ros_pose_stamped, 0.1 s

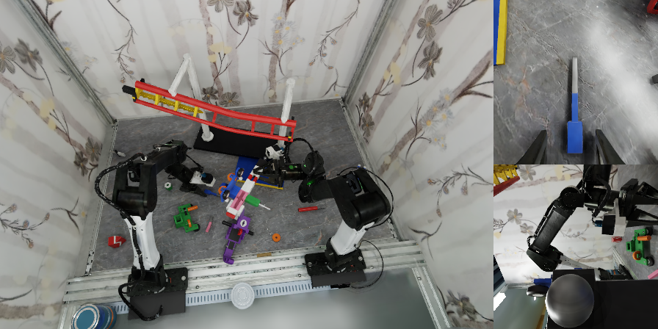R 277 -64 202, 6 100 5, -10 6 -99, 19. L 322 134 22, -27 -57 -77, -90 44 -1, 44. Camera -129 -4 961, 50 -3 -86, -10 -99 -2
right_pose: {position: {x: 0.2772, y: -0.0640, z: 0.2018}, orientation: {x: -0.686, y: 0.056, z: 0.014, w: 0.725}}
right_gripper: {position: 0.0194}
left_pose: {position: {x: 0.3224, y: 0.1341, z: 0.0215}, orientation: {x: 0.497, y: -0.800, z: 0.182, w: 0.282}}
left_gripper: {position: 0.0438}

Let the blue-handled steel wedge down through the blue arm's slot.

right_pose: {position: {x: 0.2771, y: -0.0639, z: 0.2018}, orientation: {x: -0.686, y: 0.056, z: 0.015, w: 0.725}}
right_gripper: {position: 0.0039}
left_pose: {position: {x: 0.3194, y: 0.1310, z: 0.0196}, orientation: {x: 0.500, y: -0.792, z: 0.186, w: 0.297}}
left_gripper: {position: 0.0436}
